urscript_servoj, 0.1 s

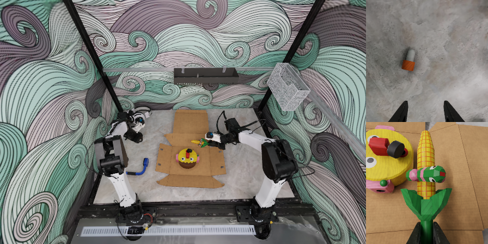R joints 14 106 67 -27 -40 -66, 371 -103 87, 17 70 -70, 98 -9 15, 14. L joints 13 114 85 -48 13 38, 424 361 68, 27 -17 -95, -46 -89 3, 42. Camera -128 62 890, 65 0 -76, -1 -100 -1
servoj([0.2383, 1.8484, 1.1766, -0.4653, -0.6914, -1.1526]) # right
rq_move(216) # right
servoj([0.2324, 1.9829, 1.4886, -0.8398, 0.2288, 0.6657]) # left
rq_move(133) # left

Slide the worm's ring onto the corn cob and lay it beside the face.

servoj([0.2058, 1.8988, 1.2042, -0.5712, -0.7725, -1.1818]) # right
rq_move(255) # right
servoj([0.2326, 2.0054, 1.5101, -0.8073, 0.2463, 0.6699]) # left
